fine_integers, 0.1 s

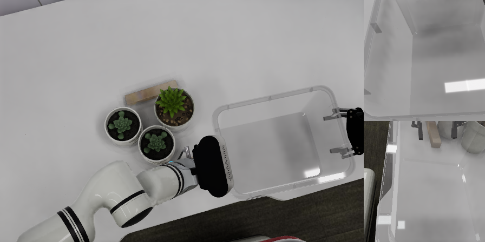R 263 -326 85, 21 52 -83, 98 -4 22, 63. L 265 -77 76, 17 -52 -84, -98 0 -20, 64. Camera 152 25 986, 23 -6 -97, -23 -97 0
26344,-32565,8503,-19638,-20066,-7893,6292,26532,-7674,7635,19165,-20362,7517,6360

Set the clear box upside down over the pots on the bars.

26101,-31487,9986,-19282,-19970,-7986,6316,26285,-8952,9662,18862,-20204,7877,6360
